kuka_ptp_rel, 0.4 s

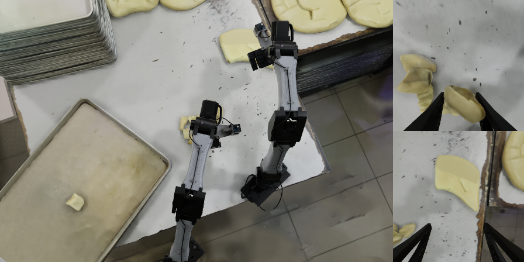R joints -44 111 104 -63 -8 -23, 337 -524 167, 34 -13 -93, -35 -94 0, 95. L joints -55 137 126 -74 11 68, 250 -187 75, -11 -18 -98, -83 55 -1, 55. Camera 96 46 1459, 15 -15 -98, -68 -73 0

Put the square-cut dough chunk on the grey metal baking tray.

L: PTP_REL {A1 -0.07, A2 0.71, A3 2.79, A4 -2.28, A5 -0.18, A6 -0.06}
L: GRIP(53.8)
